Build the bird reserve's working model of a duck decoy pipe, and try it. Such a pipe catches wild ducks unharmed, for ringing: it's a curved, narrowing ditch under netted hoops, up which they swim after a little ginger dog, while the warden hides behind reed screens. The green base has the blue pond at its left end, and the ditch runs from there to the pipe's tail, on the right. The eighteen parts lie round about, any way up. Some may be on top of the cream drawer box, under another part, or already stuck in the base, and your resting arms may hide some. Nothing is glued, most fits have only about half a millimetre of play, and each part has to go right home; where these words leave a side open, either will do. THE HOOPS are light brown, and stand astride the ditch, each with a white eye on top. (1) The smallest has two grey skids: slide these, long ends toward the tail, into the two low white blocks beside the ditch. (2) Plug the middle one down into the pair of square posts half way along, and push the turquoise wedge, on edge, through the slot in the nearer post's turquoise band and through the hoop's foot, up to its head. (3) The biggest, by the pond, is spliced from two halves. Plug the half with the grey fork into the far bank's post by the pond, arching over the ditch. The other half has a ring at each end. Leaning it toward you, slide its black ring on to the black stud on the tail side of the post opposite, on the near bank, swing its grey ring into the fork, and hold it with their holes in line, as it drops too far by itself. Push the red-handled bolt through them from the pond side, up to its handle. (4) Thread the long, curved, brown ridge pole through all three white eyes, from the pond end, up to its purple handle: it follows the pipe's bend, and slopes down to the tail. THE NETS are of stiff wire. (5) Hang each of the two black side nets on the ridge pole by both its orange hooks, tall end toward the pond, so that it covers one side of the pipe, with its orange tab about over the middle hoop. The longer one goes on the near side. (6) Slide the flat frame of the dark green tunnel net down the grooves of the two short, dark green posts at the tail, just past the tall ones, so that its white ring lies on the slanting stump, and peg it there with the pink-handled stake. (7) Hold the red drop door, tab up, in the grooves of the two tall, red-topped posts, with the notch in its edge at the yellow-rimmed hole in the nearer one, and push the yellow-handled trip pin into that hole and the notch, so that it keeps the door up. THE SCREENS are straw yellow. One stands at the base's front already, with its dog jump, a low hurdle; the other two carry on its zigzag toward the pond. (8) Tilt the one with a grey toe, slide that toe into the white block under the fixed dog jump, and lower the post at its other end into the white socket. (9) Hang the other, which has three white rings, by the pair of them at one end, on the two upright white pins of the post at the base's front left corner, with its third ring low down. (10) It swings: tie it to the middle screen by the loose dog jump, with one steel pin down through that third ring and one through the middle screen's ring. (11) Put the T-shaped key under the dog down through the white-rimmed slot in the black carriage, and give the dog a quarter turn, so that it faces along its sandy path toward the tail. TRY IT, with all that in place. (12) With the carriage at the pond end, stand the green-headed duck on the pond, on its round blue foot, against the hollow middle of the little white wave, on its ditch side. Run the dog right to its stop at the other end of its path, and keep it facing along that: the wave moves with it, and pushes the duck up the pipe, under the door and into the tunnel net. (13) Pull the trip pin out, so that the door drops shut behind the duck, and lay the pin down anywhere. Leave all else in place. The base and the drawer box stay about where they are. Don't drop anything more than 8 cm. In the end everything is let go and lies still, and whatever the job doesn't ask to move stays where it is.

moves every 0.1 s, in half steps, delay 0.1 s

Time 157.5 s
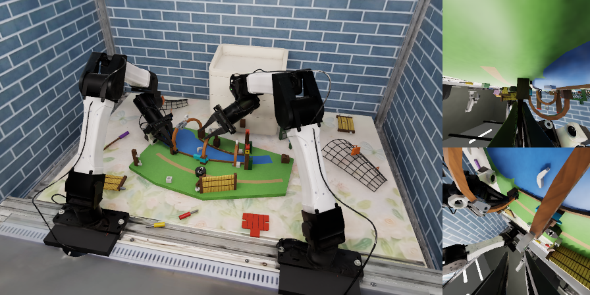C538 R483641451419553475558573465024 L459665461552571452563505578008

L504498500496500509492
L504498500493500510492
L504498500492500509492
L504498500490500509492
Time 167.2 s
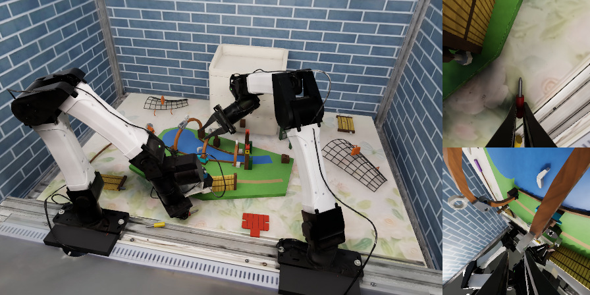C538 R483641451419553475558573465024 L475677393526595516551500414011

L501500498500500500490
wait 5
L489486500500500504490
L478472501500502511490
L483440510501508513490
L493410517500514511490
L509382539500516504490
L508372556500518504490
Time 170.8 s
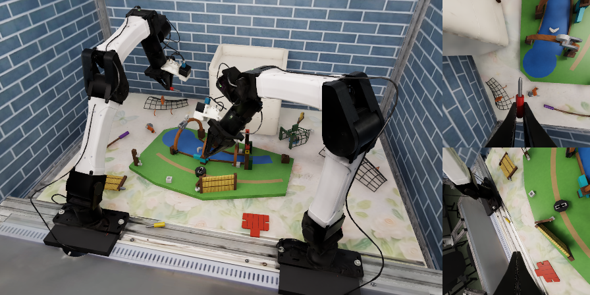C538 R489628409442580488552549570000 L453629496526596514457524413011

R502490512514500504500 L512482477499510493490
R500490509511500505500 L511482479498508495490
R501490507509500504500 L509482480498504495490
R500490504506500502500 L506480487
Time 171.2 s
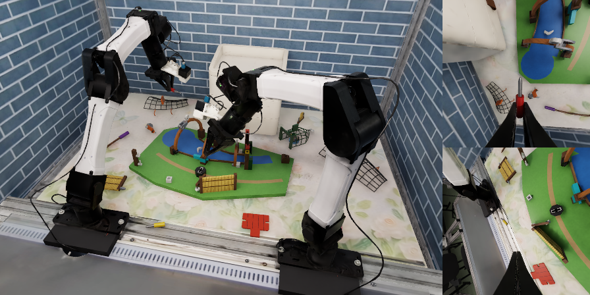C538 R489628410441580491551546573000 L454629494528596510454523414011

R501494503 L501480492
L499486497
L500494500
L498500504
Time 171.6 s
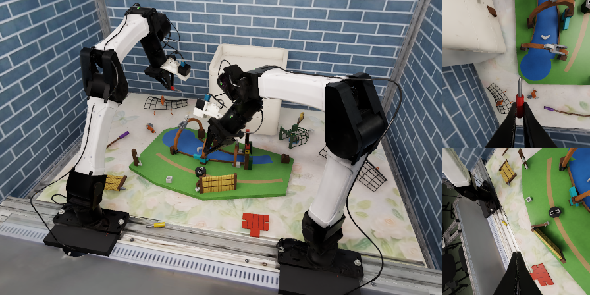C538 R489627410441580492551545573000 L455627493529595511454524414011

L498502504
L500502504
L498502504
L498502504
L498504504
L498504504
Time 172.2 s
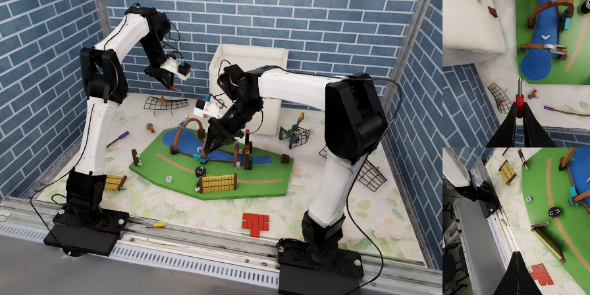C538 R489628410441580492551545573000 L455626493530595512454525415011

L499504502
L499504502
L499504502
L499504502
L499504502
L499504502
L499504502
R487504494526486500500 L477542499488514503490
R472510488552474501500 L453582493475530507490
R465516491574464501500 L452612464464534508490
R458520497585462500500 L455636439453532508490
R461516525594470499500 L485612424459524504490
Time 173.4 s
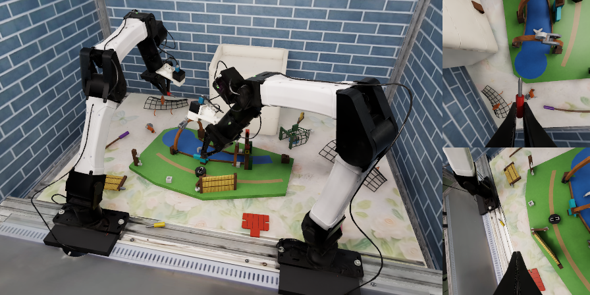C538 R487628406441581502541528587000 L449636491527596500446515417011

R465512541600478500500 L516568428475518498490
R473500558604488501500 L535526450492512494490
R476488570608496503500 L545500463501510492490
R483476584608506503500 L541490470505506493490
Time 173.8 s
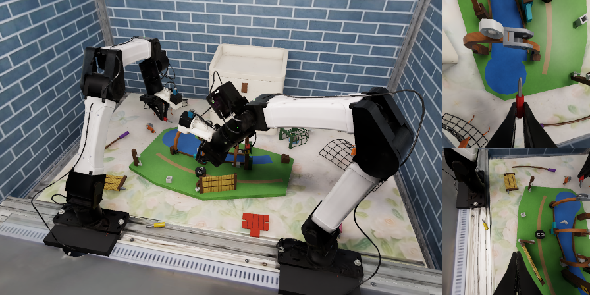C538 R483633408440573532527480594000 L449651479523595481439499421011

R488466593607514505500 L532496466501504494490
R490462603598522505500 L518498473
R489458606589528506500 L512496483
R469474617574528506500 L507492490
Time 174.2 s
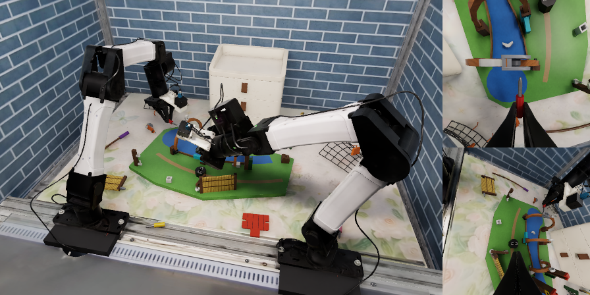C538 R483633420443552564530441575000 L452651477524595482438501422011

R452502621558526503500 L506490487
R441532621540520502500 L504490486
R433534619533516505500 L505490485
R435526620528512512500 L504492486
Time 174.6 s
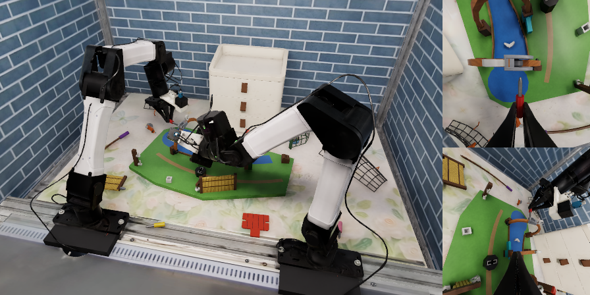C538 R476642434450543575531427562000 L453651477524595482438501421011

R438532613523508512500 L501492487
R453538593516506509500 L500496489
R466542574512504507500 L500500491
R477532553508502508500 L498502495
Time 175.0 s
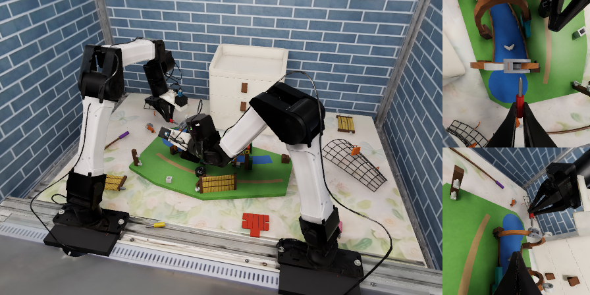C538 R468651451454537581534423555000 L453650476526595482438502421011

R482526542508500508500
R484524537506498507500
R483528534506498507500
R487532529505498504500
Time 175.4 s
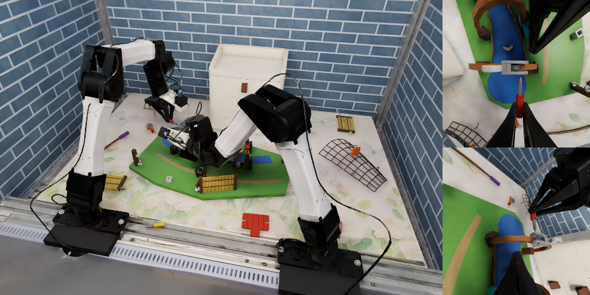C538 R466655459455535582536423552000 L453650475525595481438501421011

R491534526
R493526517
R492516509
R489510504
